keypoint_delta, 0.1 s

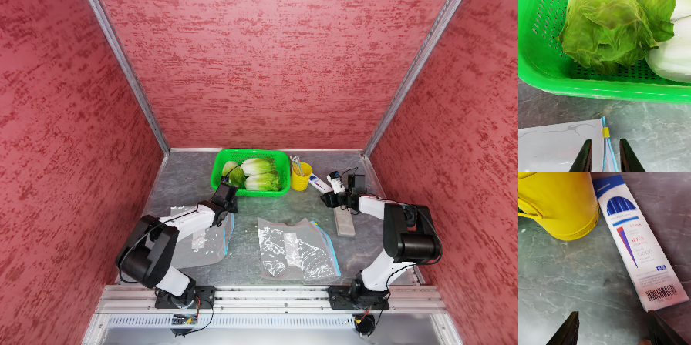R 324 823 524, -30 75 59, 93 9 35, 58. L -130 798 479, 2 76 65, 100 -3 0, 26. Camera 882, 0 78 63, 100 -1 0

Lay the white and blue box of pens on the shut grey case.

R515503555471475493443462526 L508508502486509491495507489
